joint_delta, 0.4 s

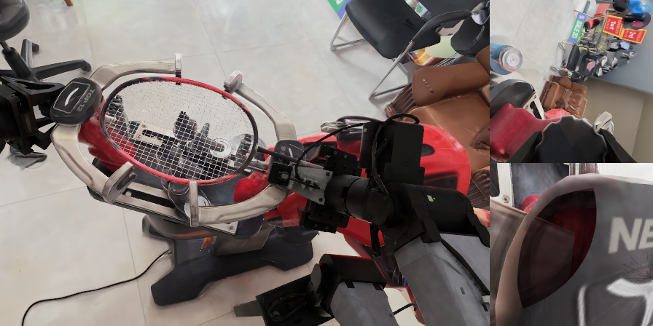R joints -23 36 28 -51 -10 -81, 179 -266 1016, 51 -2 -86, 75 -49 46, 87. L joints 2 111 54 23 52 -72, 450 116 1022, 54 -77 -36, 33 -20 92, 58. Camera 47 -6 1479, 39 -30 -87, -34 -92 17

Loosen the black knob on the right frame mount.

R472661610412465480501 L500500500500500500492
